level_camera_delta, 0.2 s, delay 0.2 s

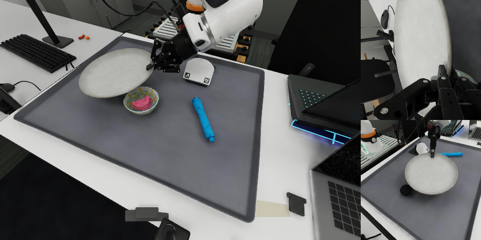R -96 305 420, -83 55 -4, 55 83 2, 8. Camera 421, 1 83 56, 100 -2 0

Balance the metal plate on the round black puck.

R458496574500487502492
